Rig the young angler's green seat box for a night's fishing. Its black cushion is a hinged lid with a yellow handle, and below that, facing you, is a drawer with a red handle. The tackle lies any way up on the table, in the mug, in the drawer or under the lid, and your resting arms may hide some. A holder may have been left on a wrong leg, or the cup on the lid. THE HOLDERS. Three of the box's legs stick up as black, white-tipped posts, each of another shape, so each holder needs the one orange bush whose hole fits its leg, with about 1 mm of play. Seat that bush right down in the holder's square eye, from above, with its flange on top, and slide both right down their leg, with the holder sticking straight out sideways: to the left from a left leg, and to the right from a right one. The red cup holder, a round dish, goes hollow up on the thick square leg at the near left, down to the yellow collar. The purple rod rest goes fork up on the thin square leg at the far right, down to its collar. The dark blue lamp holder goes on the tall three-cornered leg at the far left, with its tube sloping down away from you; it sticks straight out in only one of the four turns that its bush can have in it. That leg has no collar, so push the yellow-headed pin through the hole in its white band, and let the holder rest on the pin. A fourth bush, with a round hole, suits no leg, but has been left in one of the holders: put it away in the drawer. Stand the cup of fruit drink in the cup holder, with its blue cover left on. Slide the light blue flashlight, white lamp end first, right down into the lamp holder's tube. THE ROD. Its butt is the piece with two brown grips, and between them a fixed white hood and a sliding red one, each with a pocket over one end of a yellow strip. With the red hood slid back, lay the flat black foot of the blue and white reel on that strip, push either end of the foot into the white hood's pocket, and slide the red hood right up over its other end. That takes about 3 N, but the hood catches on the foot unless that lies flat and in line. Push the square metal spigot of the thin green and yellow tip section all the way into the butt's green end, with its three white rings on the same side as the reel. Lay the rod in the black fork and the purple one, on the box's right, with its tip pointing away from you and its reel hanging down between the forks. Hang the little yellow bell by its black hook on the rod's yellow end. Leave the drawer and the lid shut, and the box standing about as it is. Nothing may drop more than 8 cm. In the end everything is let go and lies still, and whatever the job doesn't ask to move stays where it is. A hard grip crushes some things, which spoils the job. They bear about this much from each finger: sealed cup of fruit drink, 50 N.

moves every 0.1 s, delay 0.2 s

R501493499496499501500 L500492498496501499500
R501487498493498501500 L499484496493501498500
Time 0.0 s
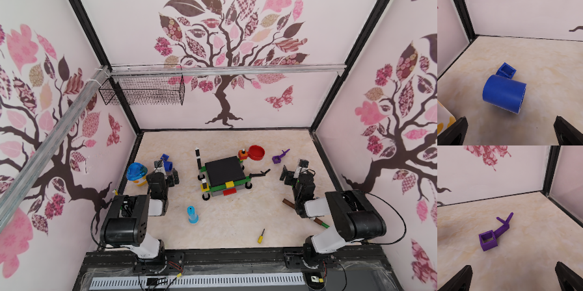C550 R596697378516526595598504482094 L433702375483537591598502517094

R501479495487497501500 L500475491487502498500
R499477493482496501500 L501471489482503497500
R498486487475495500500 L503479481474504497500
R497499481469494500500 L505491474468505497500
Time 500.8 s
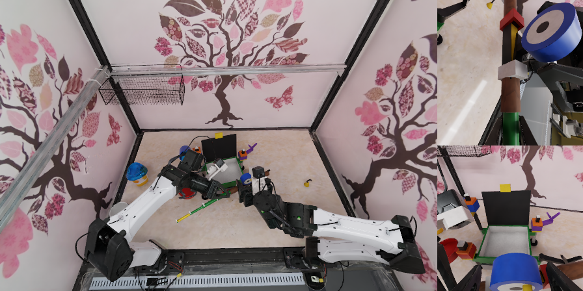C550 R527654338467528590594504533074 L510665324585551487535427442015

R501500500500500500460
R501500500500500500460
R501500499500500500460
R501500499500500500460
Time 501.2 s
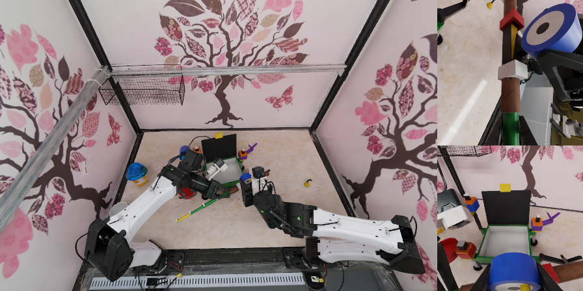C550 R527654338467528590594504533048 L510665324585551487535427442015

R501500500500500500460
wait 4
R502496500500498502490
R503492499501496503490
R502492499501493503490
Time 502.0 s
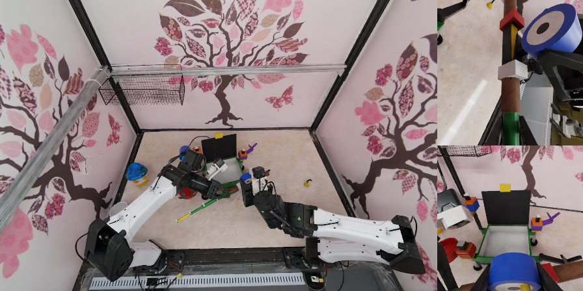C550 R528654338467528590594504534048 L510665324585551487535427442015

R499493500502492502490
R495495500502491502490 L499501502
R493495500502490502490 L499502502
R492494499502490502490 L499502502
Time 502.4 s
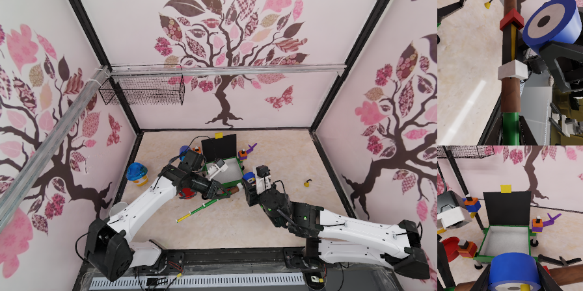C550 R530653339462528588592505538048 L510665324585550486534426441015

R492494499501490502490 L499502501
R492494499501492502490 L499501501
R493494498501494502490
R492497499501496501490
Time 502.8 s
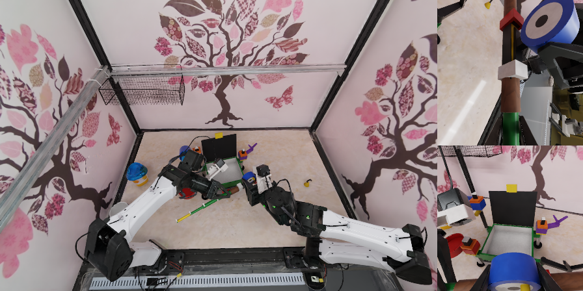C550 R529654339456527585589505545048 L510665324585550486534427441015

R492499499
R492502500500498500490
R492502500
R492501500
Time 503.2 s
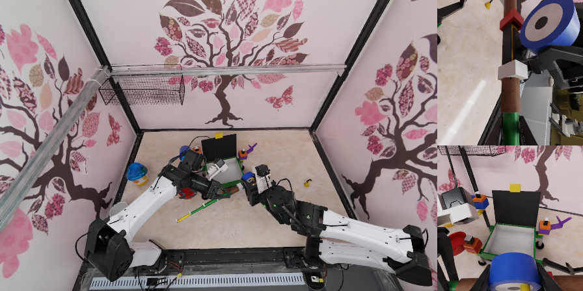C550 R528654339454528584588505547048 L510665324585550486534427441015

R493500500
R494499500
R494499500
R494499500
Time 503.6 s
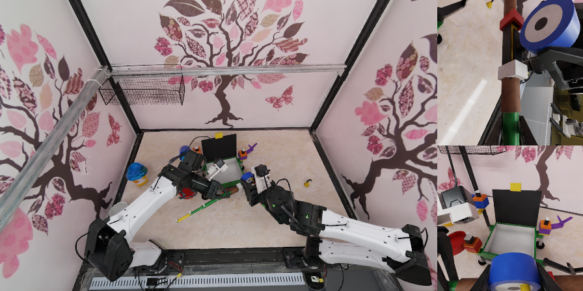C550 R528654339454528584588504547048 L510665324585551487535427442015

R495499500
R496498500
R498498500
R499498500
